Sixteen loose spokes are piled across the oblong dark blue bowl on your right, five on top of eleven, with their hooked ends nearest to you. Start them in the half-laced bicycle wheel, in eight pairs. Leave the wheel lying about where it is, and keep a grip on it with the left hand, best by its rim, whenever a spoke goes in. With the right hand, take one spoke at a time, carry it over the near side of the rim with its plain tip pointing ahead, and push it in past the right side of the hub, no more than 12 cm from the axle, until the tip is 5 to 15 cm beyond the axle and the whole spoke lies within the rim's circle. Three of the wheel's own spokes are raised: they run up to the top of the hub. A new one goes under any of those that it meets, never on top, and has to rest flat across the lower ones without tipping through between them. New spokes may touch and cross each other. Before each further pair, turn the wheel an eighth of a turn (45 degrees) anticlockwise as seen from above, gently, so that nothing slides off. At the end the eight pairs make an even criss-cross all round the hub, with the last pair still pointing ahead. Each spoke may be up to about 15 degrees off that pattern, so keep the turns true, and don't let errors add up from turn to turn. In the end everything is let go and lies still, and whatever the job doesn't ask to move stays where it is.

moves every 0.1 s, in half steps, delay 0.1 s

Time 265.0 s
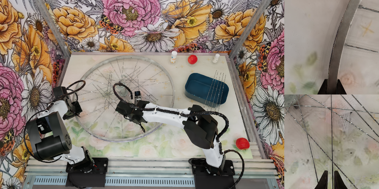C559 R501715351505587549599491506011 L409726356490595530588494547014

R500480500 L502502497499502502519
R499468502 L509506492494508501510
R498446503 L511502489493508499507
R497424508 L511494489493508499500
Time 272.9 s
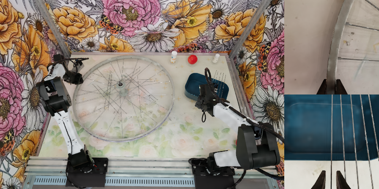C559 R592715365526584549590498456018 L407729411523592532593488466014

L496504499
R501500498500500500495 L498502499500500500495
R501500498500500500495 L498500499500500500495
R501500498500500500493 L497500500500500500495
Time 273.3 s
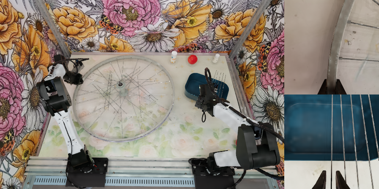C559 R592715365526583549590498456015 L407729411523592532594488467012

R500498500500500500494 L498498499500500500495
R500498500500500500495 L498498499500500500495
R500498500500500500495 L498500499500500500506
hold
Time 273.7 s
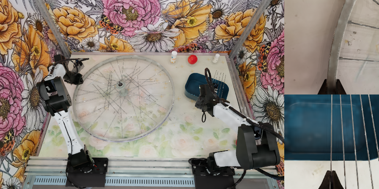C559 R592715365526584549590498456003 L407729411523592532594488468012

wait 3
R500486500
R500474500
R493456487
R487444477
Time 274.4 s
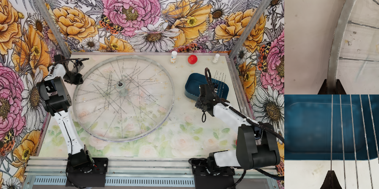C559 R592715365526584548590498456001 L407730411523592532594488468012

R485442478
R485448478
R486460476
R489466476
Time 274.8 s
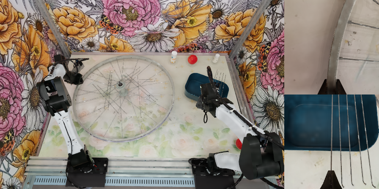C559 R590708361524584548590498457001 L407730411523592532594488467012

R492466481
R494466488504504498500
R495466491506504499500
R495466491507504498500
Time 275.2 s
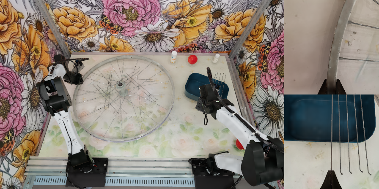C559 R589707357524585547591498458001 L407730411523592532594488467012

R493466492507504498500
R495468493507504498500
R498472499507506498500
R500474503507506498500
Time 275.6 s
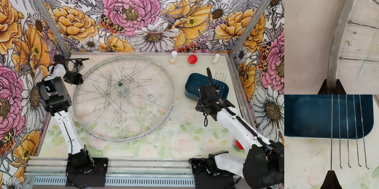C559 R588705355524585547591498458001 L407730411523592532594488467012

R501474506507504498500
R499474507507504498500
R501476508507504498500
R501476508507504498500
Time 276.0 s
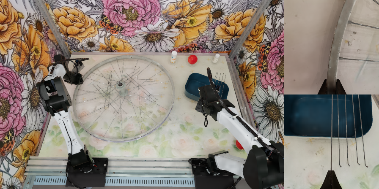C559 R588705355524585546590498457001 L407730411523592532594488467012

R501480506507504498500
R500488503
R500494500
hold
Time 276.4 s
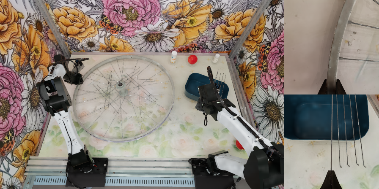C559 R588702356526584548590498456001 L407730411523592532594488467012

hold
hold
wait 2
R484500495500494500500
R469500488498490499500
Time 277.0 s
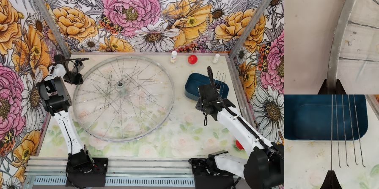C559 R587702356526583548589498455001 L407730411523592532594488467012

R445500477497484498500
R434500468497482498500
R441500469497486498500
R442500467497488498500
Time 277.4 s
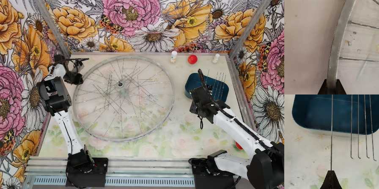C559 R577702353521584550594496466001 L407730411523592532594488467012

R442498464495488496500
R446500465495488496500
R446502462494488495500
R445506460492488494500
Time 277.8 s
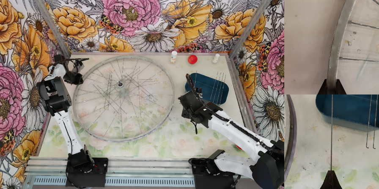C559 R566700348516584552597496476001 L407730411523592532594488467012

R448508462492490494500
R447504461492490494500
R447498458493490492500
R447496458493488492500
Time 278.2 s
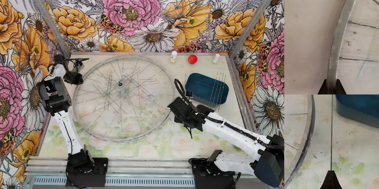C559 R555700342512585552599495486001 L407730411523592532594488467012

R445500454493486492500
R447506454493488489500
R443510450491486488500
R468512467493492489500
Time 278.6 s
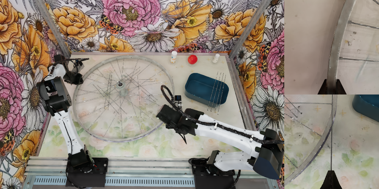C559 R542698335506586551600494498001 L407730411523592532594488467012

R469512465495496491500
R465512460497496490500
R447514451496492489500
R458514459496494492500
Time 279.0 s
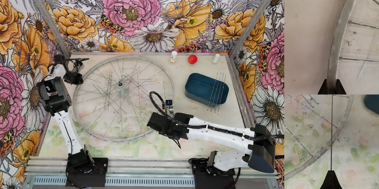C559 R533698328504586550600493504001 L407730411523592532594488467012

R463514463497502490500
R461514459499504492500
R450516450499504492500
R467518458499504492500
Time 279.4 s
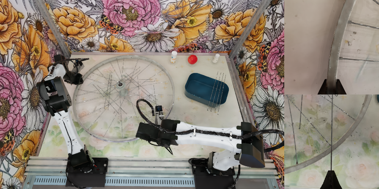C559 R522698321502587549599493508001 L407730411523592532594488467012

R471518462500508490500
R469518458500508490500
R456520450501506488500
R474520462501506488500
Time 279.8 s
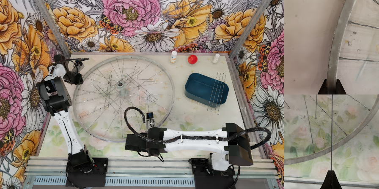C559 R513699313501587549600494508001 L407730411523592532594488467012

R484520475501506488500
R488520483503506487500
R491516511503506487500
R496516535503504487500
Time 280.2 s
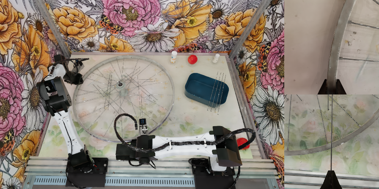C559 R505700308501587549600495507001 L407730411523592532594488467012

R512514565503502487500
R514512590503502487500
R509512601504500488500
R504514572504496488500
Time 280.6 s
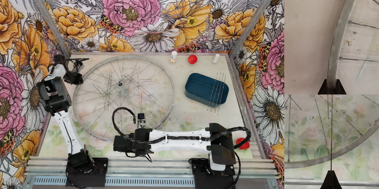C559 R505700317503587549600494503001 L407730411523592532594488467012

R501520570501492488500
R500528574501492488500
R501530590501492488500
R502530578500494490500
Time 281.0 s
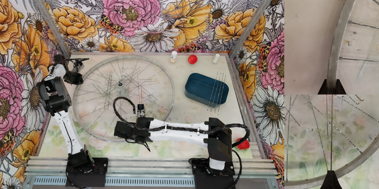C559 R504701328504586550600494503001 L407730411523592532594488467012

R500532571497494490500
R497532562497492490500
R497536559496492492500
R502536555495494493500
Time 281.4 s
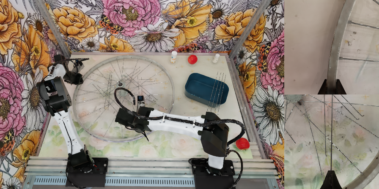C559 R504703339505586551600492503001 L407730411523592532594488467012

R502534540495494493500
R499534530492494494500
R497536523492494494500
R500536520492496494500
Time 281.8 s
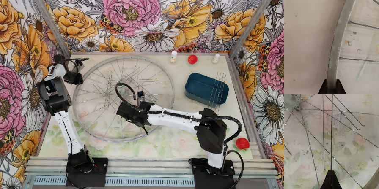C559 R505705346506585552600491504001 L407730411523592532594488467012

R504536518492496494500
R502536517494496495500
R504536518494496495500
R503536515494496495500
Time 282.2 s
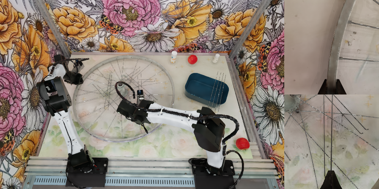C559 R504706348506585552599491504001 L407730411523592532594488467012

R506536512492498494500
R507534508492498494500
R508532503491498493500
R506530502492498494500
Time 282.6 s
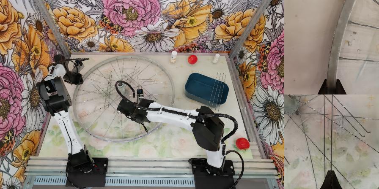C559 R504707350505585552599491504001 L407730411523592532594488467012

R506528502492498494500
R506528502492498494500
R506524502494498495500
R504514501
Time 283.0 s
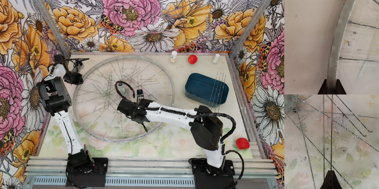C559 R504710350507586550599489505001 L407730411523592532594488467012

R501506498
hold
R502502497
R504502498
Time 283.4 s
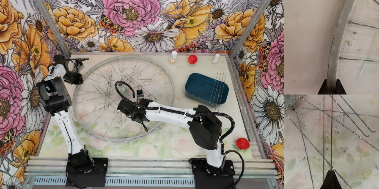C559 R504711350507587549599489506001 L407730411523592532594488467012

R504502498
R504502498
R504502498
R504502498
R504502498
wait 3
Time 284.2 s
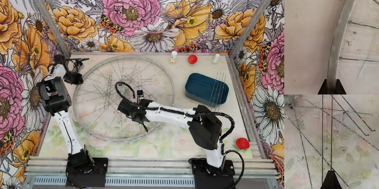C559 R505711350507587549599488506001 L407730411523592532594488467012

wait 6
R500500500
R498504499
R497510500
R497514500
R497514500500500500507
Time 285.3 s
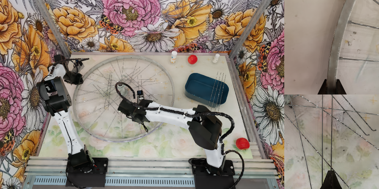C559 R505712350507587549599488506001 L407730411523592532594488467012

R498512499500500500507
R497510500500500500510
R498508499498500499508
R498506499
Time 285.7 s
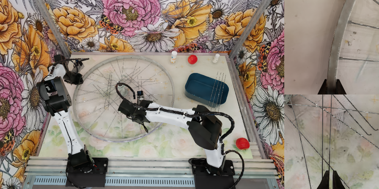C559 R505713350507587549599489506009 L407730411523592532594488467012

R498506499
R498506499
R498506499
R498504499
R497500500
R494488501
R493472502
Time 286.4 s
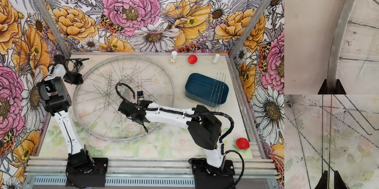C559 R505713350507587549599488506011 L407730411523592532594488467012

R493450505
R498434506
R524438514502504501500 L500496500
R551448522502508501500 L498494499
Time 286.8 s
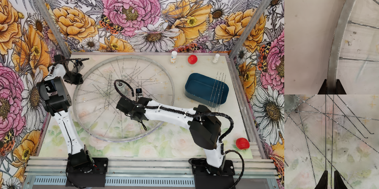C559 R503707351506587549599489506011 L407730411523592532594488467012

R580462527502512501506 L498492496500498503500
R595464531503514502506 L498488493
R593468530505514504500 L496486492503496505500
R564472522505508507500 L495484491502496504500
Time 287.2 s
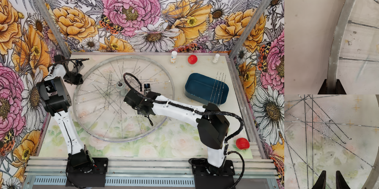C559 R515704356512587548599488498017 L407730411522592532594489468012

R561476523505508507500 L494480488502494504500
R564476522507508508500 L491478488503494505500
R579476526507510508500 L491474485506492505500
R564474522508508509500 L492474491506494505500
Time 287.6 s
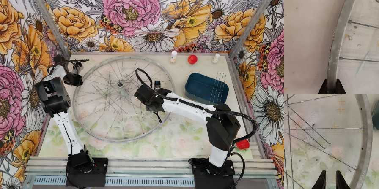C559 R527704359515587547599488491017 L406729408520593532595490470012

R562472521508508509500 L491474493506492505500
R565474518508508509500 L490474490506492505500
R579478519507510508500 L490474484506490505500
R559478513508506506500 L490474490506492505500
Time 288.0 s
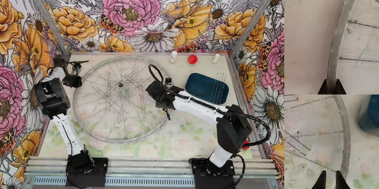C559 R539702362517586548598489484017 L406728405517593533596492474012

R555478510508506506500 L489476489506490505500
R561480507509504507500 L488478486506488502500
R578484505509508507500 L486480479506486502500
R565482508508508506500 L487480484506488502500
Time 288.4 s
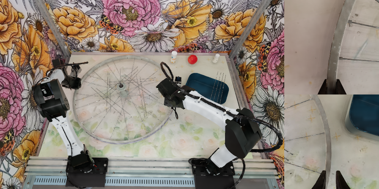C559 R550702363519586548597490479017 L405727402515593534597493478012

R559480506509506507500 L486480482506486502500
R560484504509504507500 L486480479506484502500
R580488499508508506500 L484478472506480502500
R563484504508506506500 L485478480506484502500
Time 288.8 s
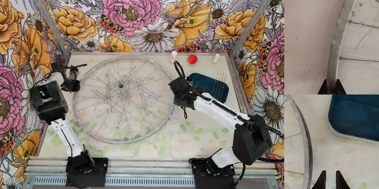C559 R562701363521585547596492472017 L404727397513593535598493484012

R556488503509504507500 L485480478506482502500
R560498499509502507500 L484480475508480503500
R578504495508506506500 L483478466508476503500
R560496499509504505500 L484478475508478503500
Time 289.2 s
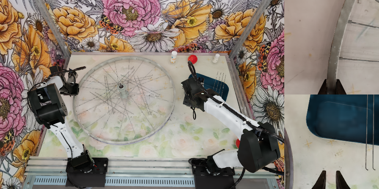C559 R575702362523585547594493466017 L404727390510593535599493492012

R553496504511502506500 L487480472508476503500
R556502503511500506500 L487480465508472503500
R574510500511502506500 L487480455508468503500
R557504502512500504500 L488480467508472503500
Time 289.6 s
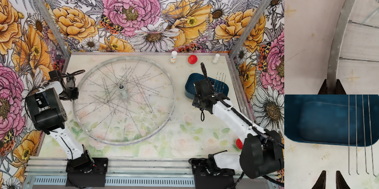C559 R586705361525586545592495460017 L404727382505593535600493502012

R535510507512496504500 L490482461508468503500
R523516513513494503500 L493484454510464503500
R514514514512494504500 L495482448510462503500
R510506513512494501500 L496482451509462505500
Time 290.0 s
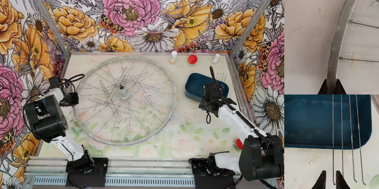C559 R594709359525586545591495458017 L405726372500594535599494515012

R498492519513494503500 L497484462508464503500
R495490516512494501500 L498484468509464505500
R496490512509496502500 L499486472510466503500
R498492509508498503500 L498484473510466503500
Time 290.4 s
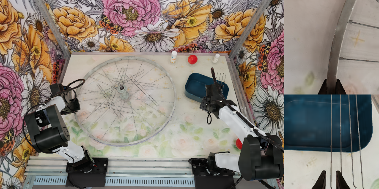C559 R595710360524585547591496459017 L407726361495594534596494529012

R497492508506498502500 L498486480510468503500
R497492508506498502500 L497488488512470504500
R498494506506498502500 L493490499512474504500
R499494504 L492492504512476501500
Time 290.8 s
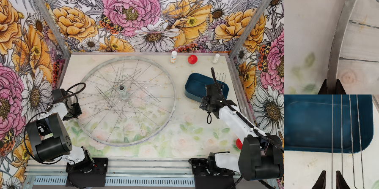C559 R595710361524585548591497460017 L409727354493594533592494539012

R500494503 L491494508512478501500
R500494503 L490494510513478503500
R500496500 L489490514513480503500
R500498500 L488492516513482503500
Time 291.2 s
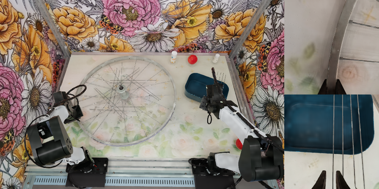C559 R595710361523584550592499460017 L411728351493594532590492543012

L488494516513480503500
L487496513513480503500
L489496511512480501500
L489496511511480499500
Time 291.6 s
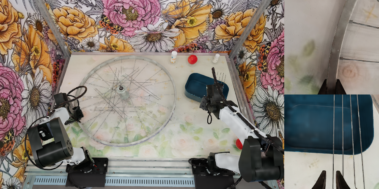C559 R595709361523584550592499460017 L411729350492594534589492544012

L489494514510480500500
L489494514508482499500
L489494514508482499500
L488494516508482499500
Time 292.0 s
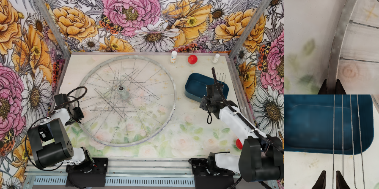C559 R595709361523584550592499460017 L411729350492594534589491545012

L489494514508482499500
L489494514508482499500
L489494514508482499500
L489492514508482499500
L489492514507484501500
L489492514507488501500
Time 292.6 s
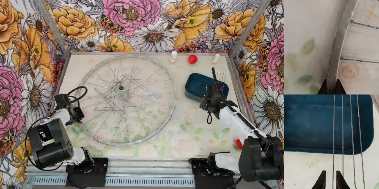C559 R595709361523584550592499460017 L412729350492593535588490547012

L487492513507490501500
L487492513506494502500
L489492514506496502500
L490492513506496502500
